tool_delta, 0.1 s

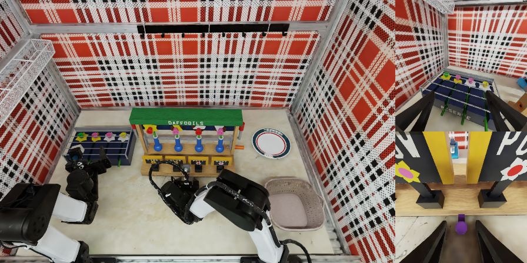R -50 855 450, 3 51 86, 100 1 -4, 51. L -416 715 494, -28 3 96, 96 -7 29, 93. Camera 877, -1 77 64, 100 1 0

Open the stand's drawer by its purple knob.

R498501500500499499499 L500500500
